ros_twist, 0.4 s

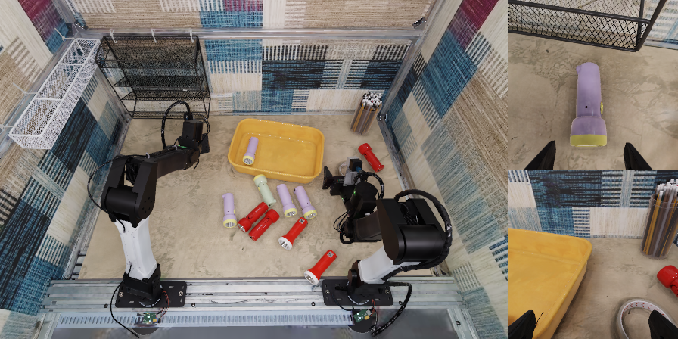R 370 -295 118, 99 8 -14, 7 -100 -3, 93. L 530 220 84, 79 13 -60, 16 -99 -1, 57. Camera -158 -4 892, 56 0 -83, -1 -100 -1

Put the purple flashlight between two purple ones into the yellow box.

right_twist: {linear: {x: 0.000, y: 0.000, z: 0.000}, angular: {x: 0.00, y: 0.00, z: 0.00}}
right_gripper: {position: 0.093}
left_twist: {linear: {x: 0.000, y: -0.001, z: 0.001}, angular: {x: 0.00, y: -0.01, z: 0.00}}
left_gripper: {position: 0.058}
